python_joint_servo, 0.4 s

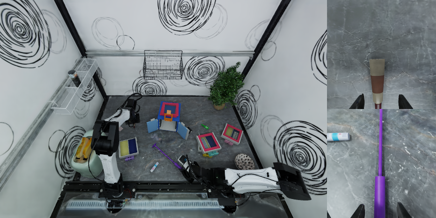R joints 78 58 14 -5 20 21, 114 -65 50, 48 55 -68, 75 -66 0, 39. L joints -7 112 78 -36 -5 -17, 446 273 51, 33 7 -94, 21 -98 0, 40. Camera -126 52 888, 64 0 -77, 0 -100 1
right.servo_j([1.353, 1.008, 0.253, -0.082, 0.345, 0.366])
right.gripper.move(0.039)
left.servo_j([-0.123, 1.955, 1.366, -0.629, -0.091, -0.295])
left.gripper.move(0.040)

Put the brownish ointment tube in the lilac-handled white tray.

right.gripper.move(0.040)
left.servo_j([-0.117, 1.965, 1.324, -0.554, -0.086, -0.281])
